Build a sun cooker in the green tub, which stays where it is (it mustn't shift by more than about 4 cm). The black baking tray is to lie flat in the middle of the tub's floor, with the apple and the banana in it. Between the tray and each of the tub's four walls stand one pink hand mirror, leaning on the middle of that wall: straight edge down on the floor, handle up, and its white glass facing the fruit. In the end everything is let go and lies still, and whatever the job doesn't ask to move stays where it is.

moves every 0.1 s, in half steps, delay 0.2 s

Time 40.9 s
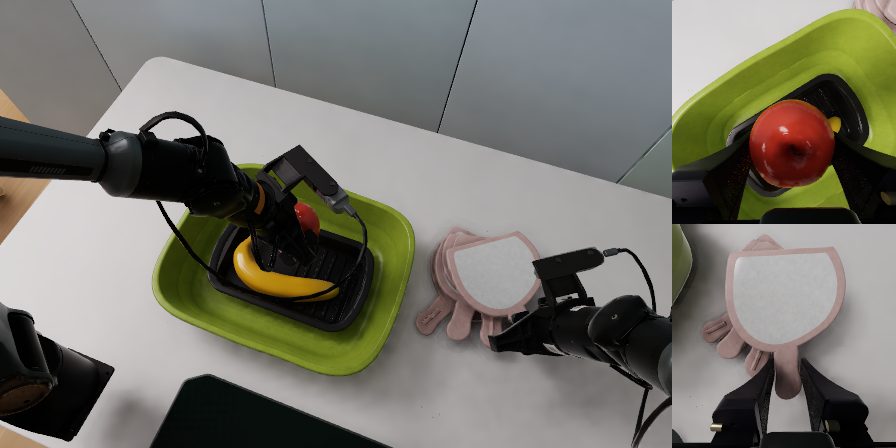C562 R565669296491594533597501523033 L482658328524595519563500422076

L497544497
L499540498
L499536498
L499532496
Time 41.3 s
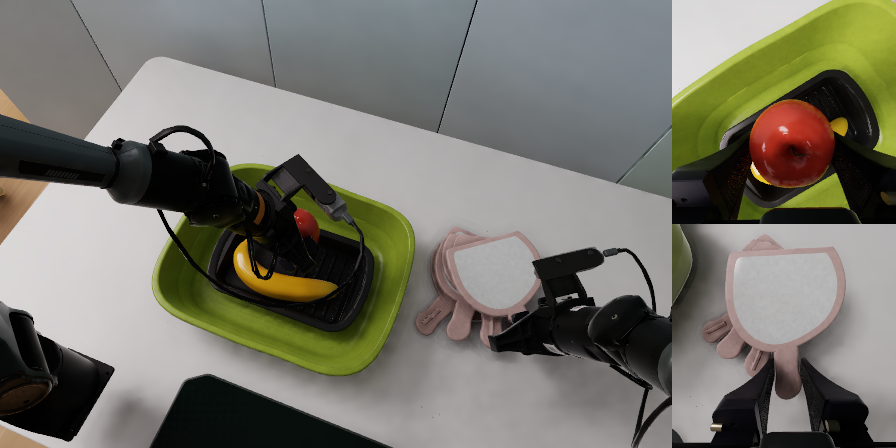C562 R565669296491594533597501523033 L482663328524595520563500423076

L499530496
L499528496
L499528496
L497522497
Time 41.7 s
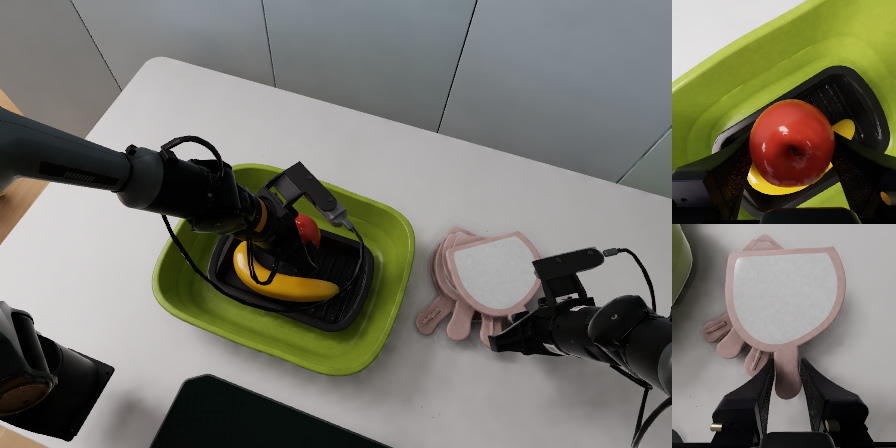C562 R565669296491594533597501523033 L482666328525595520563500423076

L497520497
L497518497
L496518495
L496514495
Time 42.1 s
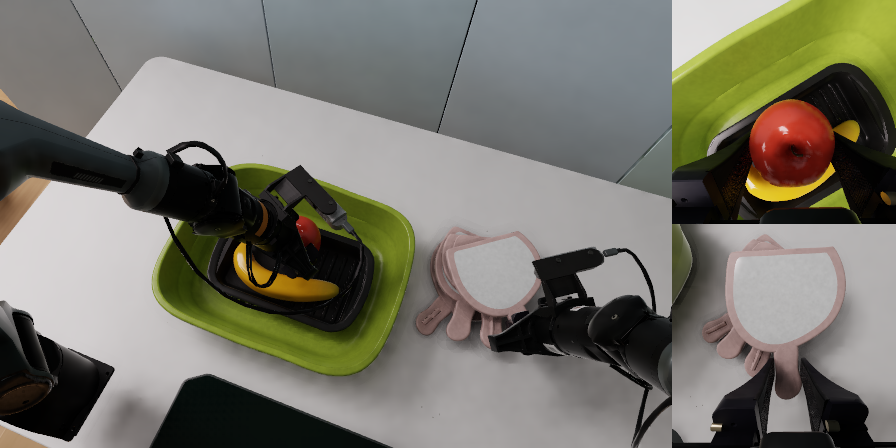C562 R565669296491594533597501523033 L482668328525595520563500423076

L496512495
L497512497
L497512497
L497510497
